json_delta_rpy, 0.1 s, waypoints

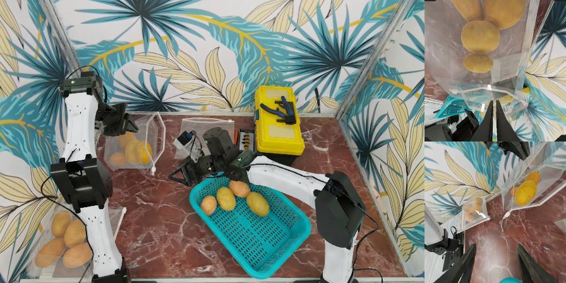R 306 157 202, 10 88 -47, 86 -31 -40, 61. L 449 307 234, 25 -48 -84, 94 -8 32, 4. Camera -118 68 875, 63 -3 -78, -1 -100 3

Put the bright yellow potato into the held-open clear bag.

{"right": {"position": {"x": -0.3, "y": 12.2, "z": 0.7}, "rotation": {"roll": 1.8, "pitch": 8.8, "yaw": -13.6}, "grip": 0.54}, "left": {"position": {"x": 8.1, "y": -1.1, "z": -13.5}, "rotation": {"roll": 5.9, "pitch": -1.1, "yaw": -4.7}, "grip": 0.00}}
